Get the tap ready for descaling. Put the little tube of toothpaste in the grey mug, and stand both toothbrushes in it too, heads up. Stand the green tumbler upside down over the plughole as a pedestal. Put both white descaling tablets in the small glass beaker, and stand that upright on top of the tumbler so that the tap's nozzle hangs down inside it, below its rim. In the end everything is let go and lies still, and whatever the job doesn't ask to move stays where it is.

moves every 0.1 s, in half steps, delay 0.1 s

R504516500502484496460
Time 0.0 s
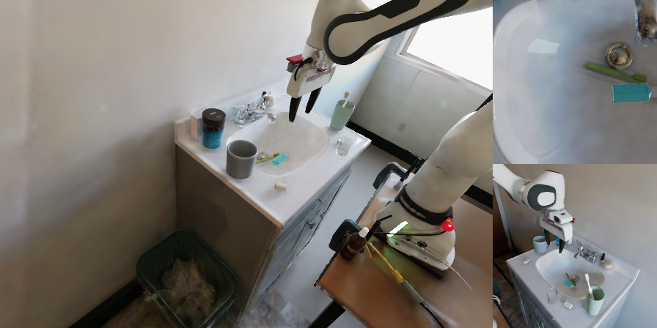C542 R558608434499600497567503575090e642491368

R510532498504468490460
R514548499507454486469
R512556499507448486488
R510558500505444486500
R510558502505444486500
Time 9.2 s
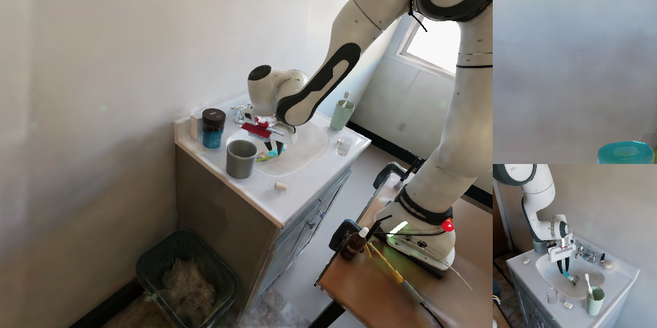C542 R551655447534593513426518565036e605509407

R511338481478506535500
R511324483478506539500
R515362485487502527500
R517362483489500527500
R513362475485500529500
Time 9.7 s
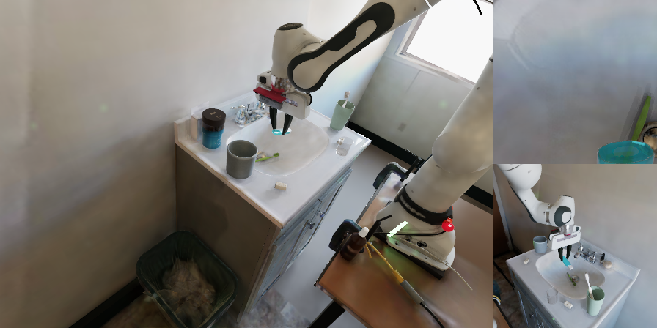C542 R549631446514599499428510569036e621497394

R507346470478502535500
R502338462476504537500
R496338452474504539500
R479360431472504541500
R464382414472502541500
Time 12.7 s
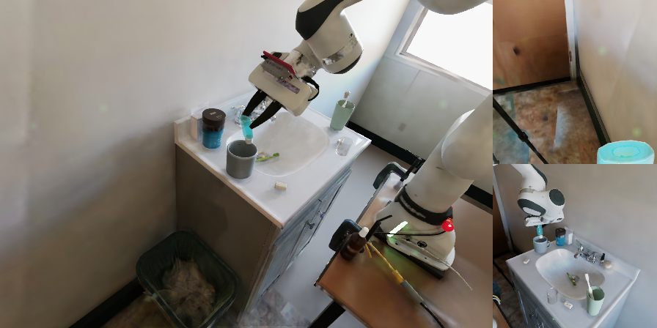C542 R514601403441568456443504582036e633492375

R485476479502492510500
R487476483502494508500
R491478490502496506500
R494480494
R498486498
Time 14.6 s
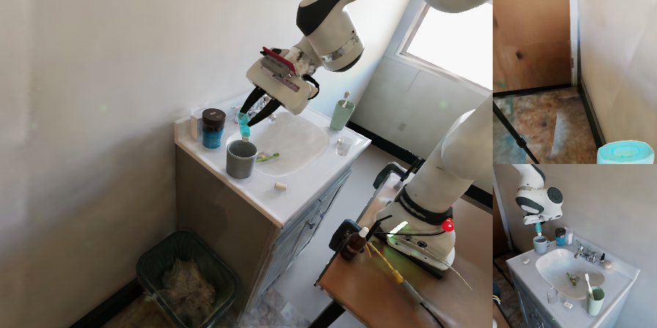C542 R512597400440566455440500580036e633492374

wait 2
R500526500
R500550500
R500572500
R496582504
R494572508
R492564510
R490552509
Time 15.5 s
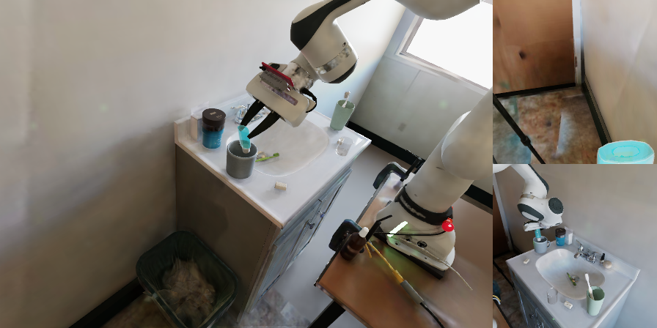C542 R514607399440565453440503580036e629492378

R488544509506500502500
R488538507506500502500
R486532509506500502500
R486530509508502500500
R485528511508502500500
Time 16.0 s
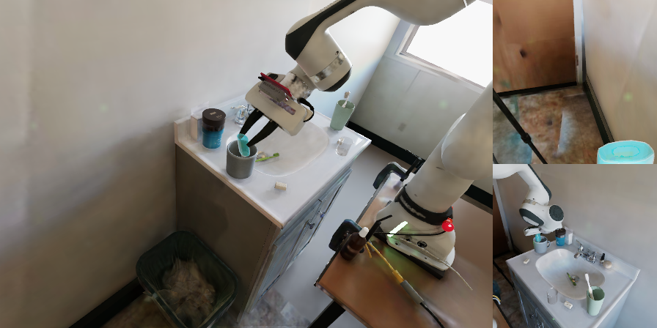C542 R514613399440564452440503580036e625493381

R486528509508502500500
R486528507506500500500
R484526507506500500500
R484520507508500500514
R484514509508500500510
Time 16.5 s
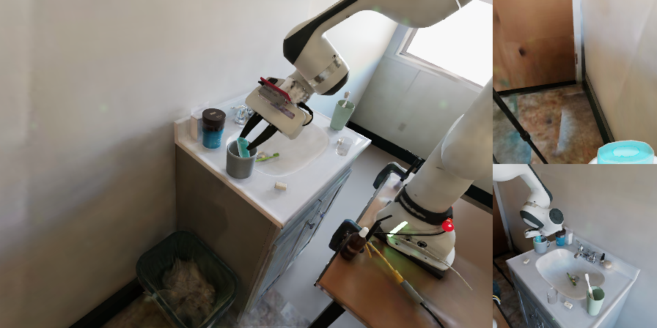C542 R514616399440564453440503580037e624494383

R484512509508500500505
R484510507508500500500
R486512507508500500500
R486510505
R490508502
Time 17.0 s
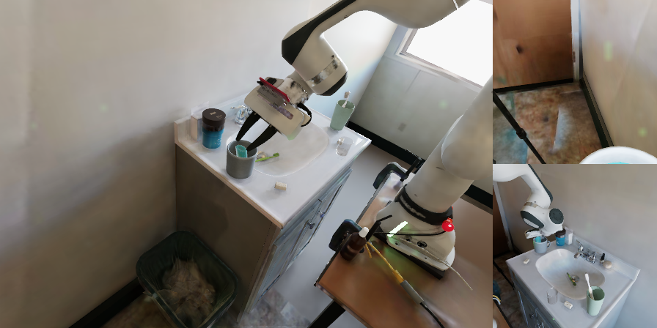C542 R513617400440565454440501580046e623494383

R494506500
R496502500
hold
hold
hold
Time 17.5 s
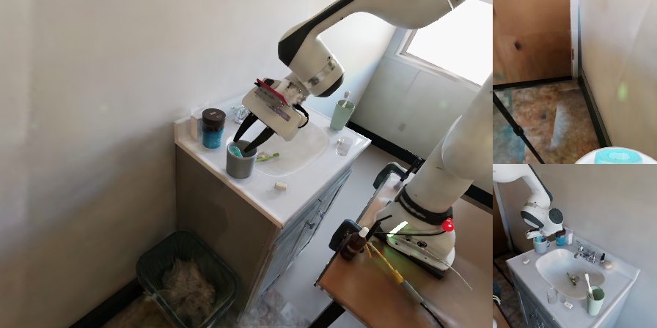C542 R512618400440566455440500580046e621495384

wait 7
R517472511
R533446522
R554432535500502498495
R576426542498502496495
R575444528496500494490
R583480526497502490490
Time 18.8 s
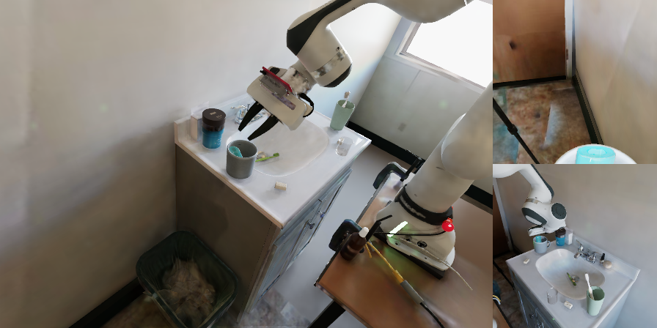C542 R515611407438566457441497581040e627493381

R587514524497504488490
R589536524495504484491
R591546531495504484494
R590550535497504484500
R584550534497504484500
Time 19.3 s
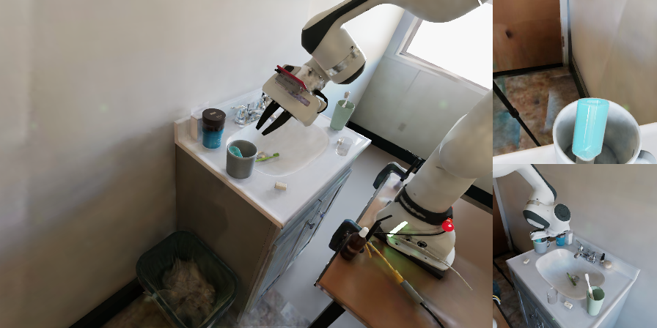C542 R527614414441570461444500583025e632492379

R582554536499504484500
R580558540499504484500
R576560544501504484500
R572564552503506484500
R569568558503506484500
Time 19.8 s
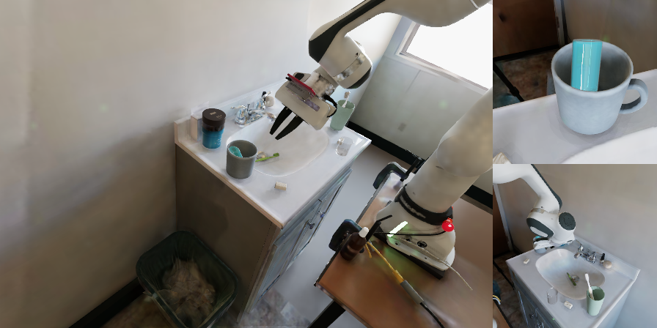C542 R540622422445575464449504586025e632492382

R565568557503504484500
R561568561503504484500
R555568567503504484500
R547564570503504486500
R538564578503504486500
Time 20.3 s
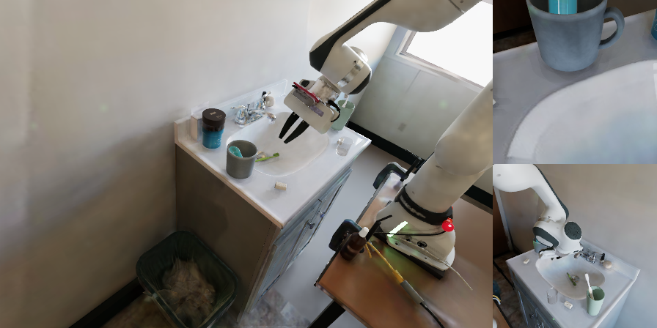C542 R551632433450581469454505589025e628494388

R534566582503504486500
R530566584501504486500
R528566583501504486500
R528566585501506486500
R526564579501506486500
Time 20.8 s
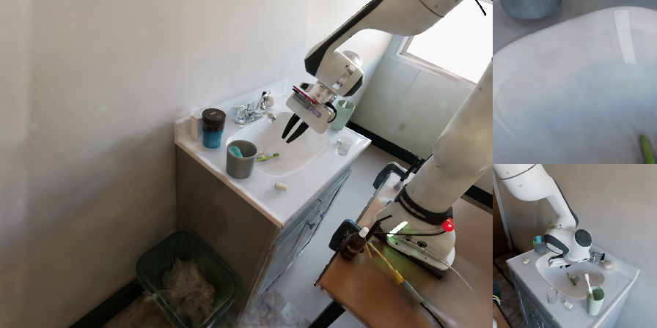C542 R556641445454585474458505591025e624497397

R519552561498504490500
R517546551498504490500
R516538545498504492500
R516534541498504492500
R514530537498504492500
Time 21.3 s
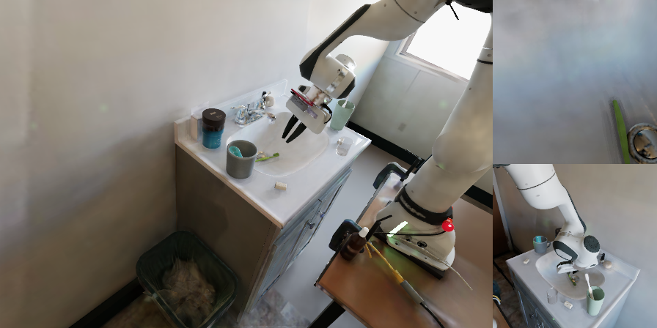C542 R559649457458588477461505592025e619502406

R514528531498504492500
R513526527496504492500
R513524523496504494500
R513522523496504494500
R513522521496504494500
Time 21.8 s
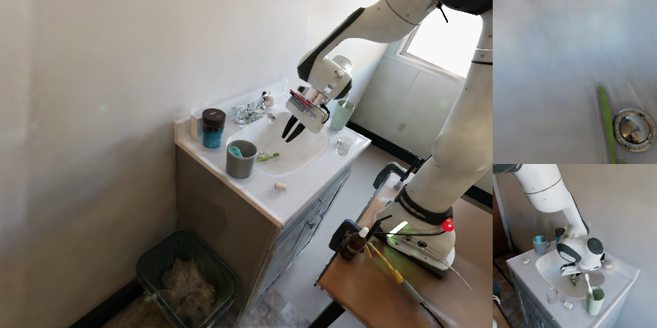C542 R560652462459589479463505593025e618505410

R513520521496504494500
R511518515496502494500
R511514511496502496500
R510512506
R510510504
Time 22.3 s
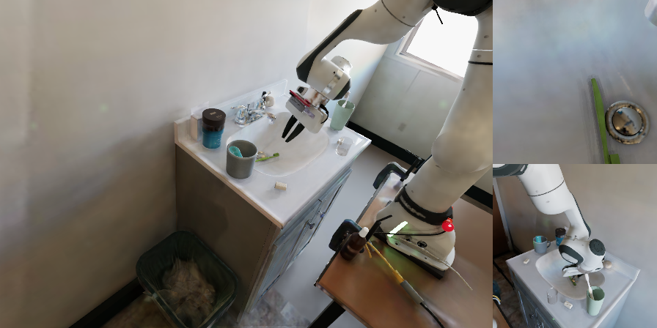C542 R561654464460589479463505593025e617506411

R510510504
R510510502
R508508502
R504506500
hold
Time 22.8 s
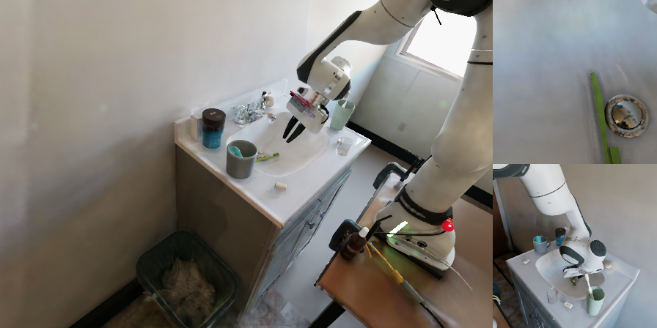C542 R562655465461590479464506593025e617506412

hold
R496498496
R496498496
R498498496
hold
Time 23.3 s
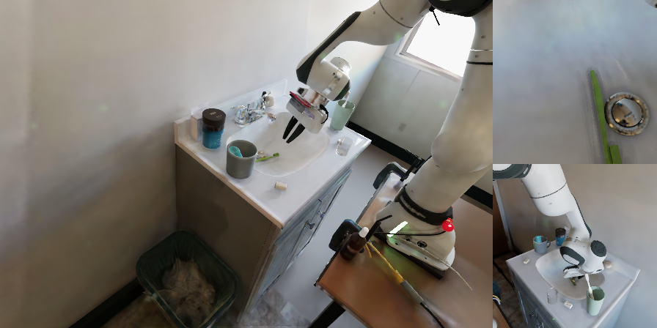C542 R562655465461590479464507593025e617507413

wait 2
R484522491
R469548484
R467552484
R465562488
R468564494
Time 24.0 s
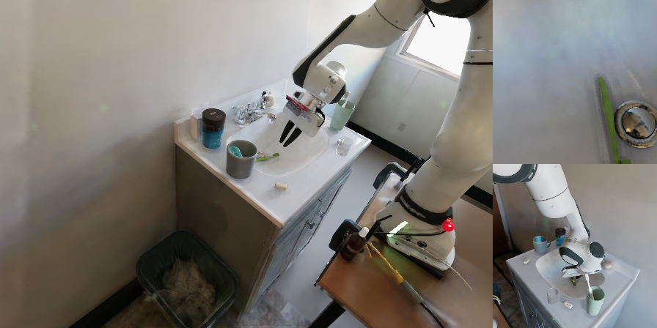C542 R559658462461589476464509593025e615508414

R470560499508500500500
R474554501508500498500
R480546503508498498500
R484538505508498498500
R488532507508500500500
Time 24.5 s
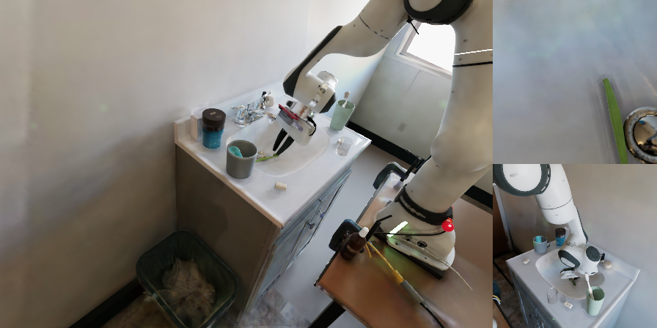C542 R554668459461589475464511593025e610515420

R490530507508500500500
R492528506508500500500
R494524506508498498500
R496522506510498498500
R498518506510498498500
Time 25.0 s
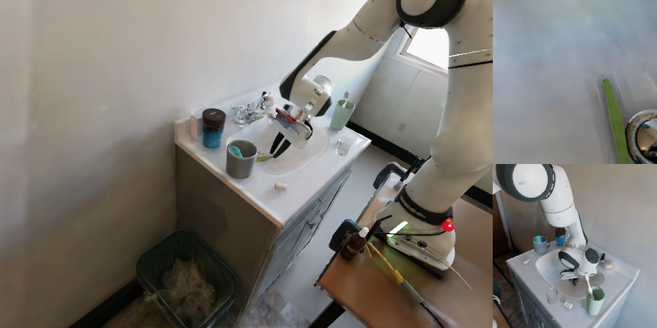C542 R552671459461589475464511593025e608517422

R498516506510500498500
R500514506508500500500
R500512508508500500500
R502512508508498498500
R502512508508498498500
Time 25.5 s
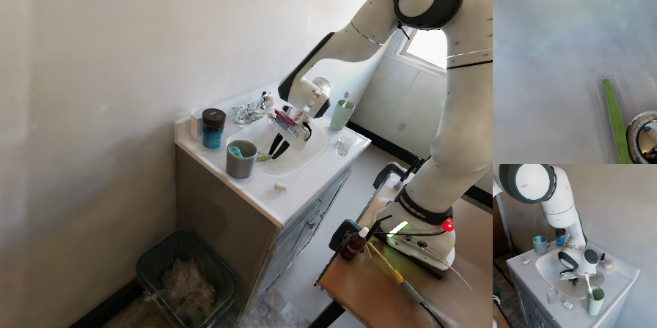C542 R551672458461589475465510593025e608518422

R502512508508498498500
R504510506508498498495
R502508504506500498495
R500506502504500498490
R498504500504500500490
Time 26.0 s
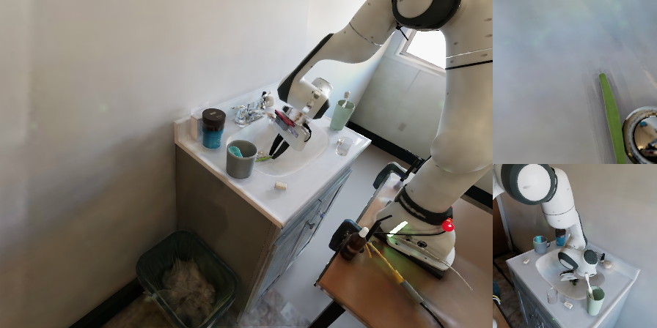C542 R551674459461589477464508593019e607519423

R500500500502500500491
R500500500500500500494
R502498502500500500495
R502498502500500500495
R502498502500500500495
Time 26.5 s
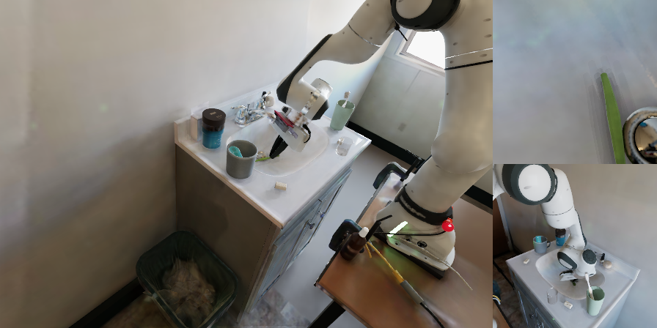C542 R551674459461590478464507593007e607519423

R502498502500500500495
R502498502500500500505
hold
hold
hold
R516466507
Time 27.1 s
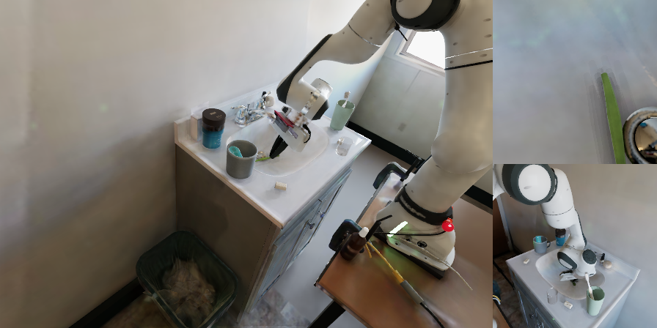C542 R551674459461590478464507593007e607519422

R527434513500500498500
R532390504505500486500
R531356484507500476500
R524330455510500466500
R515364441505500474500
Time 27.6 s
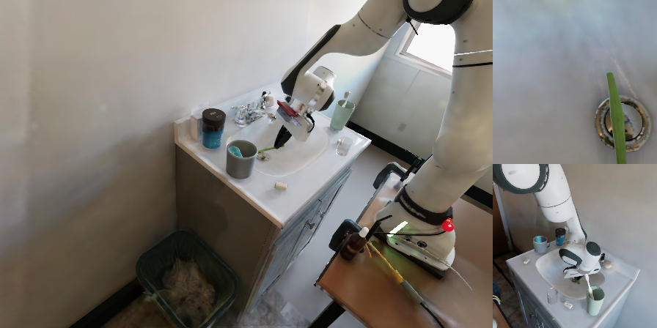C542 R555663466468593483464504593007e610512416

R517364431507502470500
R529366431508502466500
R539354436510502458500
R537340436512502457500
R539332438514504455500
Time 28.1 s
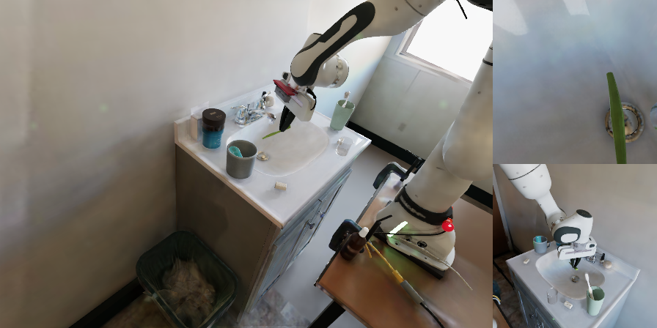C542 R554638460489599491463504593007e619499397

R539332440518504453500
R537334446518504453500
R521346445520504451500
R505358442523504447500
R483392439523504449500
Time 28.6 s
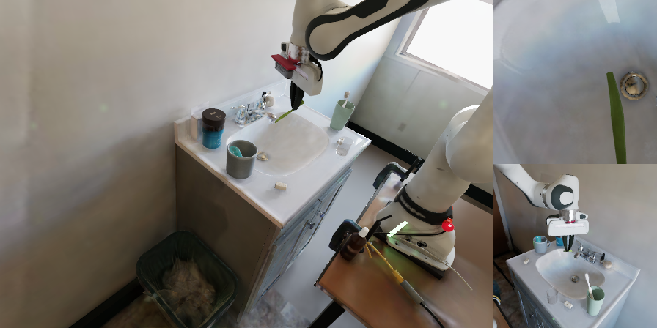C542 R557608450516599502463504593007e632492383

R467420438522504451500
R463446446520504457500
R452470452518504459500
R444486453518504461500
R436494453518504461500
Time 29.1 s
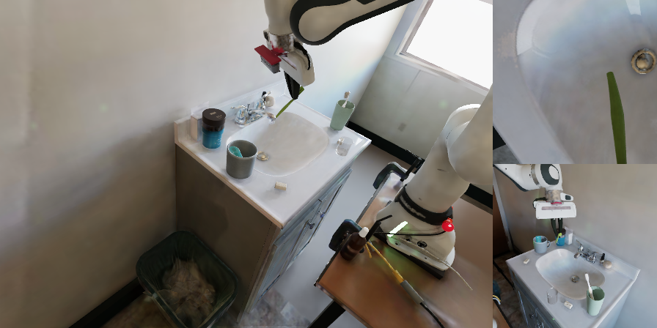C542 R550594437539591513463502593007e627493381

R448498467514504469500
R444498465514504469500
R442496463516506469500
R436492457518506467500
R446494465515504473500
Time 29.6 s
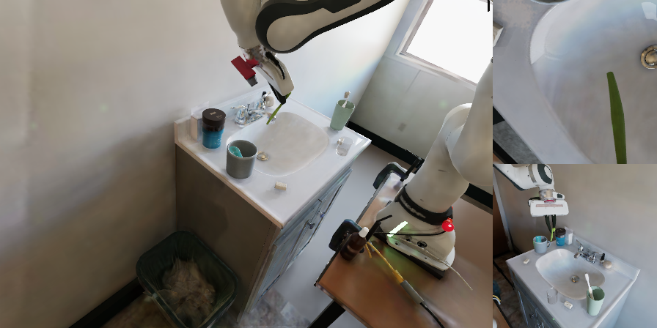C542 R540595427554582519463503593007e612498384

R440496461515504471500
R438494461516504469500
R432492457518504469500
R440494463515504473500
R444496465515504477500
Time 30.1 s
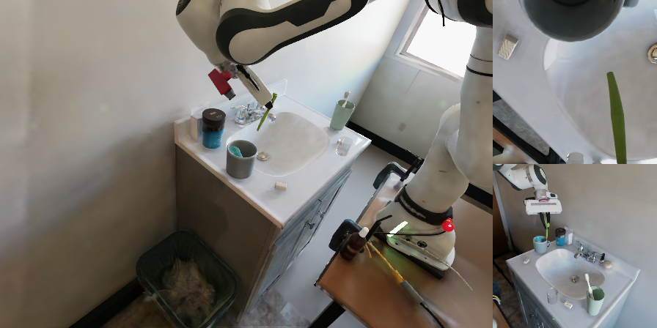C542 R529595418565572525462502593007e596507384

R451494474513504479500
R457492478513506481500
R461490480511506483500
R467490484511506485500
R473490489511504487500
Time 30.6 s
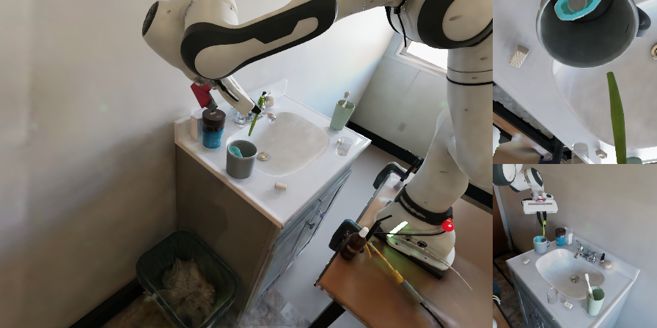C542 R522595412572563527462503593007e584517383

R476490491511504489500
R480490491510504491500
R482490491510504491500
R482490491510504491500
R486490493508504492500
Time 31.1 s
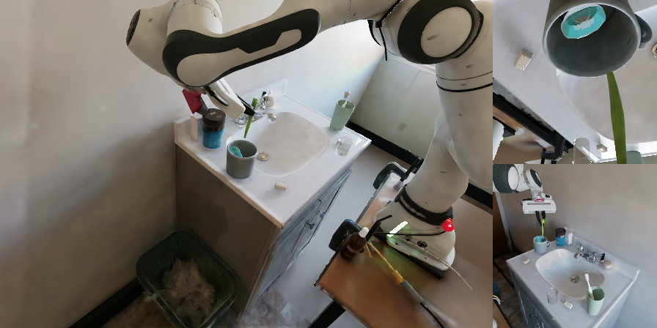C542 R518595409575559529462503593007e578523381

R492490498508504492500
R496490502508504494500
R500488506508504494500
R502488506508504496500
R502486504508504496500
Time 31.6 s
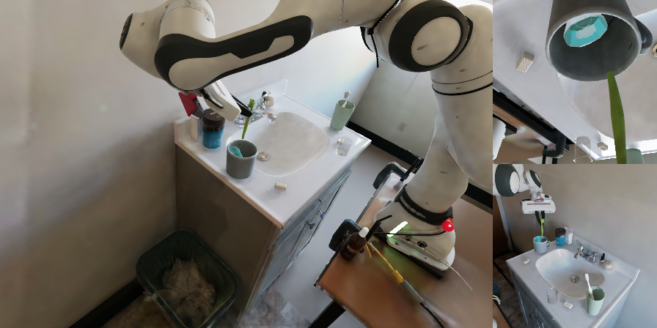C542 R516595408576558529463502593007e576527381

R502490502506504496500
R500494500
hold
hold
hold
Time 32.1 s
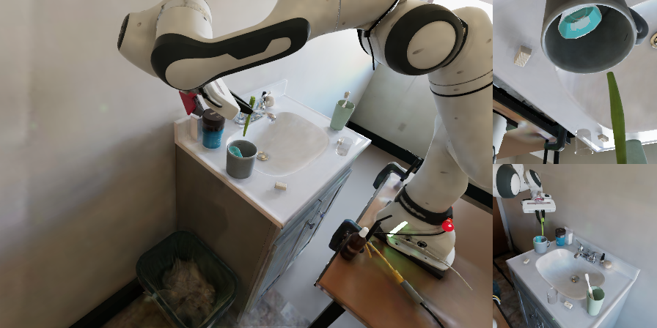C542 R516594408578556529465500593007e575528381

hold
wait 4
R500526502
R498554502
R496580502
R492594504
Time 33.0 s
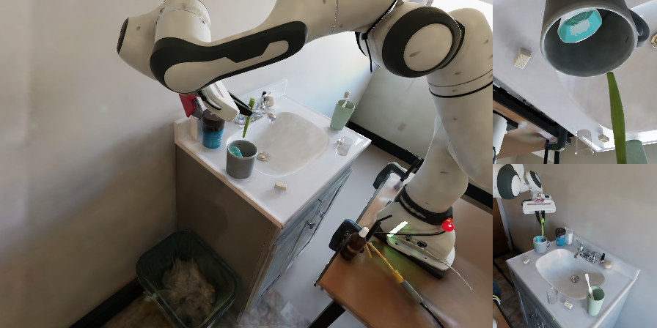C542 R516596408578555529465500594007e574530381

R494582504
R496570504
R496558502
R496550502498498506500
R496544502498498506500
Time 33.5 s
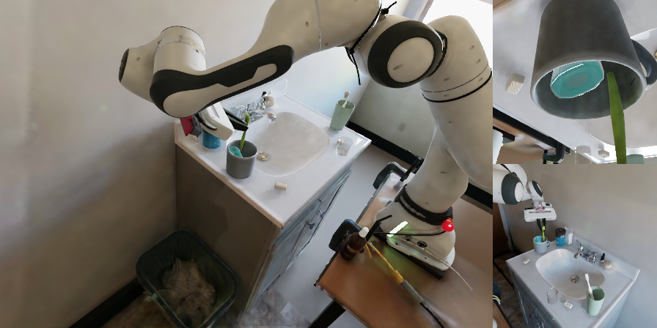C542 R515608409579553530465500594007e571535381

R498538502
R500534502
R502534502
R502534502
R502534502
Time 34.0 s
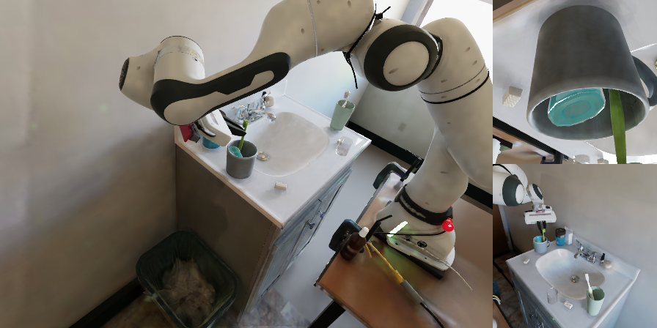C542 R515613409579554530464500593007e570536381

R502532502
R502526502498500504514
R502522502498500504511
R502518502498500504506
R502516500
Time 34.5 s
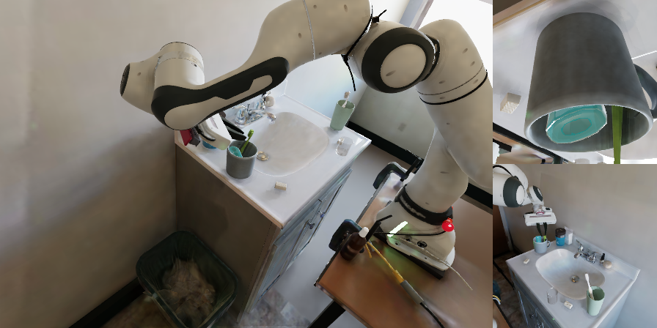C542 R515616409579554530464500593017e570538381

R502516500
R502516500
R504512500
R504506500
R504500500
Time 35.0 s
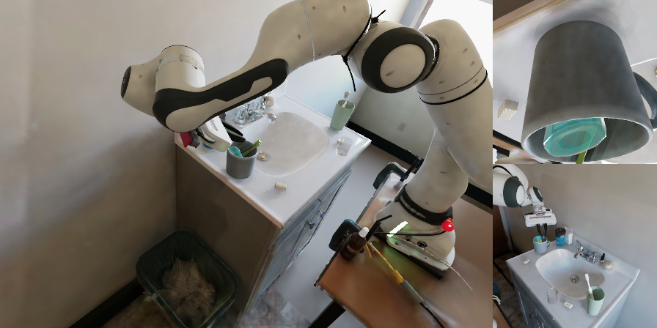C542 R514618409578555531463500593017e570537381

R504496498
R504494496
R502494496
R502494496
hold
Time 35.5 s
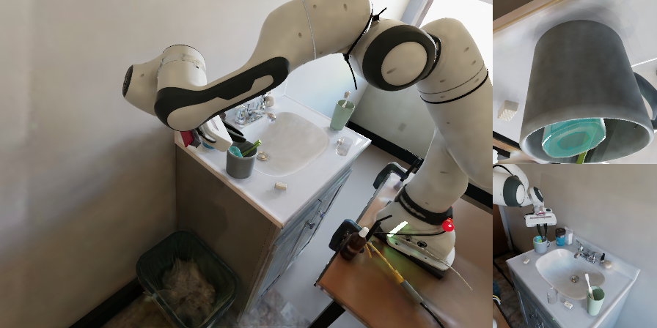C542 R515618409578555530464500593017e570537382

hold
hold
hold
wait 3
R476474493
R455448484
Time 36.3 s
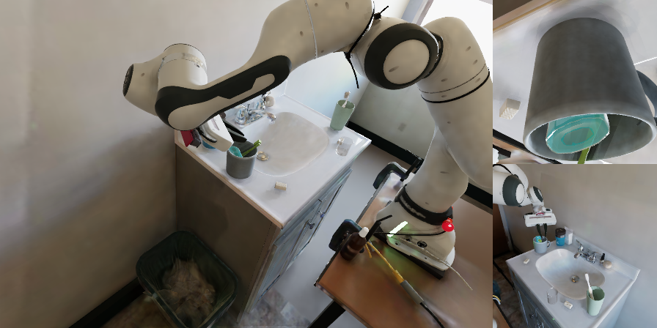C542 R515617409578556530464500593017e570536382

R449414485496500504511
R449390487490498505511
R484380507477496511506
R519374527467494516500
R558374547459492520500
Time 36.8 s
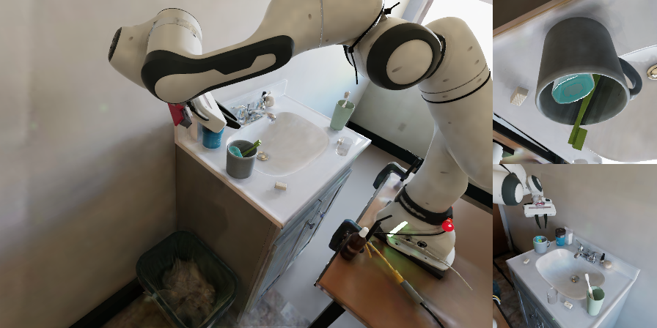C542 R509602407573562527464502593027e572533381

R585378564455490526500
R599408567459488526500
R605438561465488524500
R605462553469486520500
R581486532479486513500
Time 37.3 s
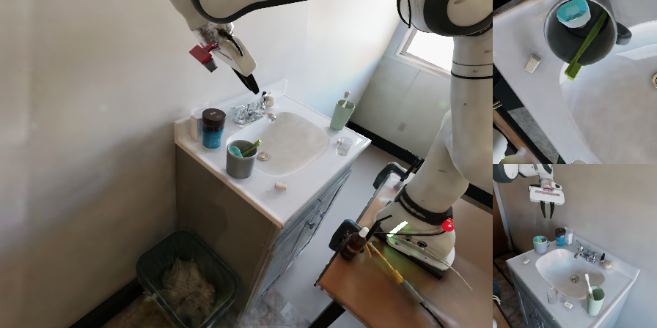C542 R519583419561579511460518590027e591512389

R579498532479486513500
R576502534479486515500
R582502546475486519500
R568498541479488515500
R572496546479488517500
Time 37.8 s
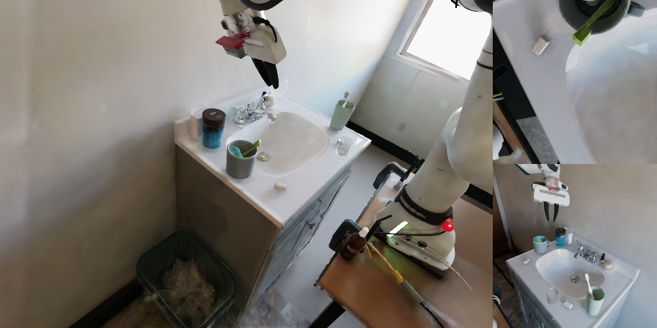C542 R532582426552585503454525586027e608501388

R574496546479486519500
R578498550477486523500
R564498541481488517500
R566496543481488519500
R568498543481486521500
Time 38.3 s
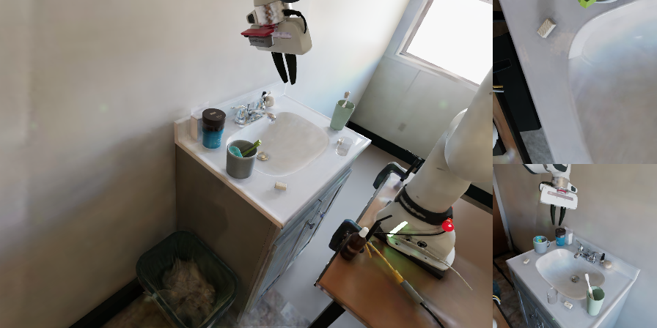C542 R545582435543590495449529581027e620495386

R574498550479484523500
R560496541483486519500
R562496543483486521500
R562496543481486523500
R568496549479484525500
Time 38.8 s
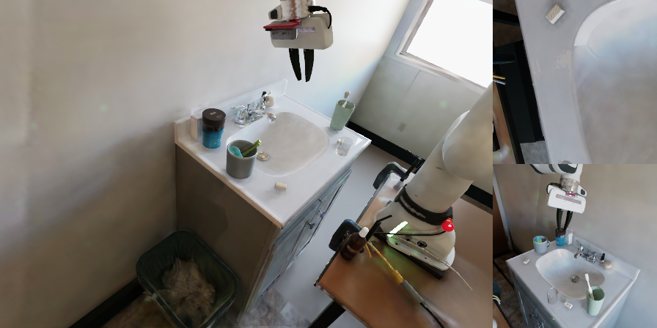C542 R556582443533593486443531576027e629493383

R556496543483486521500
R558496545483486521500
R558496547483486523500
R565496553481484525500
R552496545485486521500
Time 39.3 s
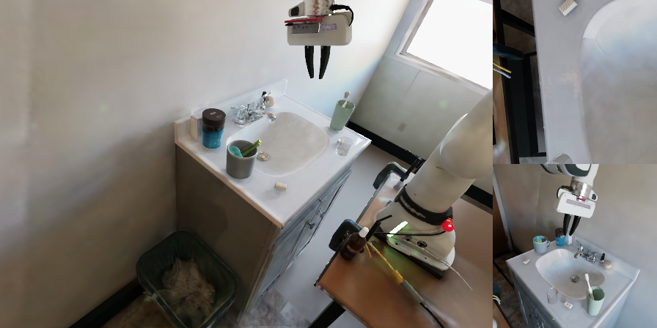C542 R568582452522595477436532570027e635492382

R554496547485486523500
R556496547485484525500
R563496553483484527500
R552496545487486523500
R554500547487486523500
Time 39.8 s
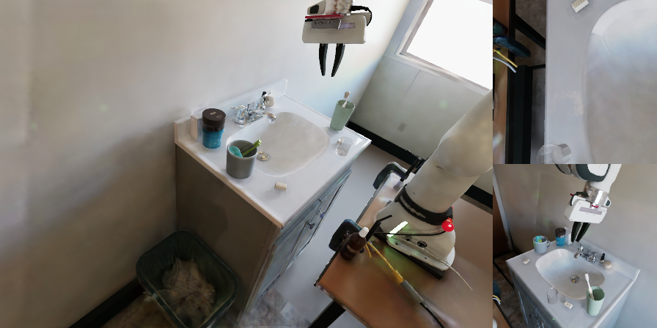C542 R580582460511594468430530564027e638492384

R556504549485484525500
R563508555483484527500
R550508547485486521500
R554514551483486521500
R551518553481484523500
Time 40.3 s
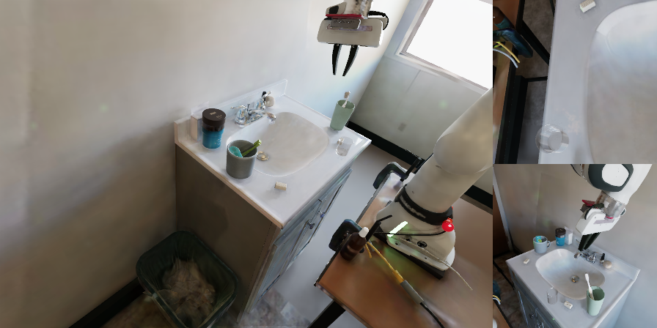C542 R592584468498592462424523560027e639492386

R557520561479482527500
R545514554483484521500
R547520556483484521500
R547526558483484523500
R551532559481482525500
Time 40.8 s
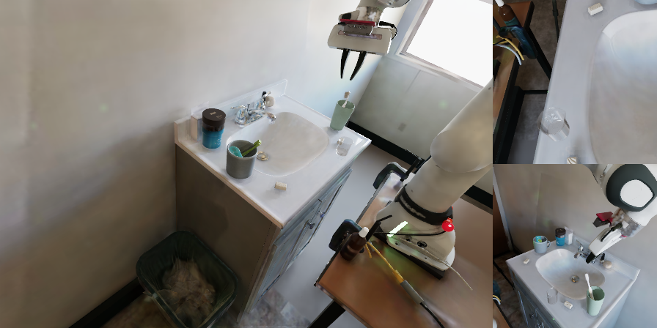C542 R602589475487588454419517556027e638494394

R543528554483484521500
R540526550485484519500
R532520546487486517500
R526516541489486515500
R524512539489486515500
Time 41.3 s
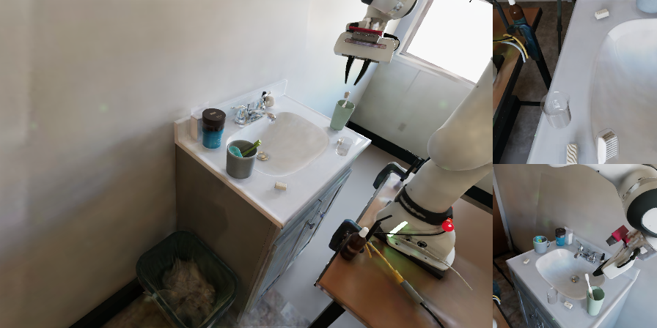C542 R610596481479582448415511552027e636498404

R522508535491486514500
R518506531491488512500
R517504529492488510500
R515502525494488510500
R515502525494488510500
